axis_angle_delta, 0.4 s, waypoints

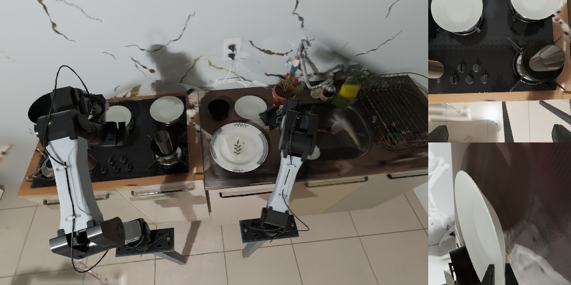R 525 -312 16, 71 41 -57, -49 -28 -82, 11. L 271 267 314, 48 -2 -88, -3 -100 1, 92. Camera -150 -34 902, 53 -3 -85, -10 -99 -3

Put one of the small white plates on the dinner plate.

right position: 0.1 0.1 0.2; rotation: 0.86 -0.23 0.46 0.5; gripper: 0.0
left position: 0.0 0.0 0.0
